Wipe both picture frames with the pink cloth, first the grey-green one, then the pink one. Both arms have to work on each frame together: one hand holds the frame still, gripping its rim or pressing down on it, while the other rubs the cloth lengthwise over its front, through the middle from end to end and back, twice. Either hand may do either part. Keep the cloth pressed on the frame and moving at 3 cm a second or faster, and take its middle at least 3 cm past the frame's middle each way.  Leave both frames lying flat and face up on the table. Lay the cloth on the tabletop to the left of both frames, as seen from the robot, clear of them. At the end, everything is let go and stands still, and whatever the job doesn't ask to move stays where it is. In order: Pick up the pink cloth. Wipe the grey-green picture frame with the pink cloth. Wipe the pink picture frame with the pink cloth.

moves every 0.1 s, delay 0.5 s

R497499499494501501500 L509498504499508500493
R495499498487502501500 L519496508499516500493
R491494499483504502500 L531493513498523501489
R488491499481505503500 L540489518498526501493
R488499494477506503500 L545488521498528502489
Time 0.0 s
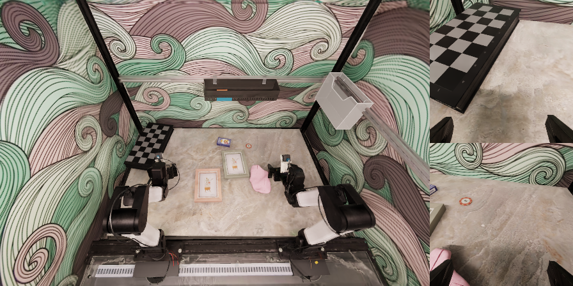C550 R587700380496536593600494507094 L431703378478547585597503523094

R490508489474506502500 L548492520497529502493
R491510486473507502500 L550499517495529502489
R490507486474507502500 L550503515494529502493
R490505486474507502500 L550503514494529502489
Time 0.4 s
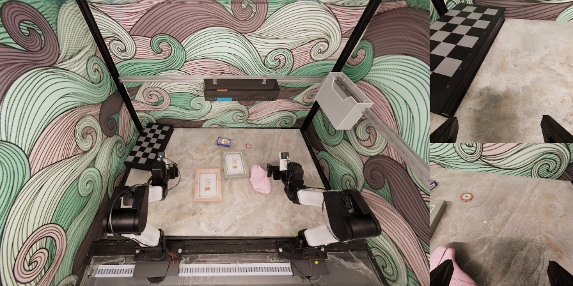C550 R585698380497544590600495506094 L436702380490548587599503510083

R489507486474507502500 L549503514494529502493
R490511484473507501500 L549503514494529502489
R490511483473506501500 L549504513495530501493
R489509483473506501500 L550506511494530501489
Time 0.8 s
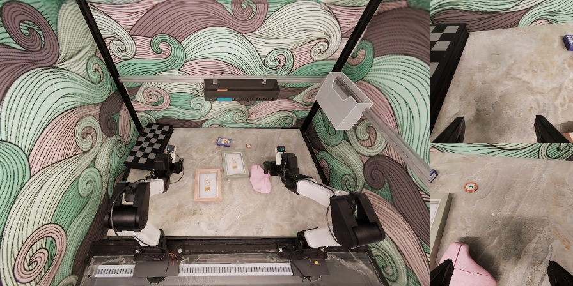C550 R581696380498562578600498504094 L449697388512548587599505483070

R489507483474506501500 L550507510494530501492
R487507482474506502500 L550508509494530501489
R486508481473506502500 L549508508494530501493
R486508481473506502500 L548509507494530501490
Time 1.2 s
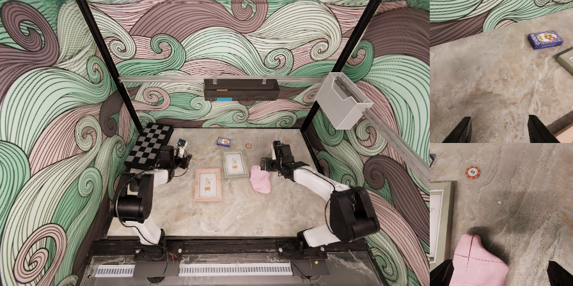C550 R576696379500577563600501499094 L463696395534550579590506458056

R486508480473505502500 L548510505494530502493
R486507478473505502500 L548511504493530502489
R487506478474505502500 L545512501493529501492
R490505480479504501500 L532513496493522501500
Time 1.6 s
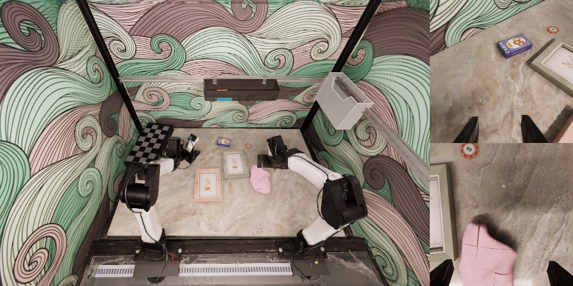C550 R572696378502589545600501494094 L477696402554552566575506434042

R493504480481503501500 L526514492492519501493
R494503480483503500500 L523513492492518501493
R494502484484503500500 L524510496493517500500
R495501486485502500500 L522510494493515500500
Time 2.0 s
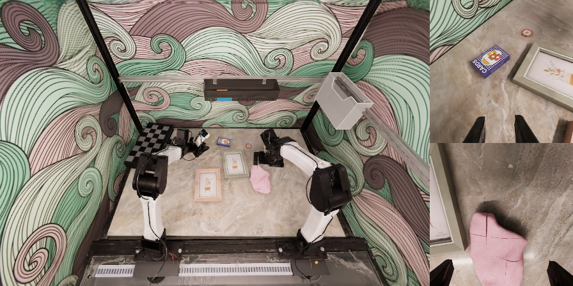C550 R568698378501597524599501490094 L492696409568554549554507416029

R496501486488502500500 L515511489492512500500
R498500486491501500500 L513510489493511500493
R499500487493501499500 L511509490493511500493
R500500490495501499500 L512508492494511500500
